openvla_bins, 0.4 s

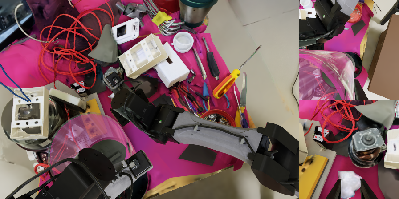R -91 -7 845, -49 -34 80, 77 -61 21, 31. L -60 155 550, 40 -1 92, 53 82 -22, 11. Camera 863, 0 -31 -95

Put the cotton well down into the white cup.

128 128 128 128 128 128 80 128 128 128 128 128 128 0
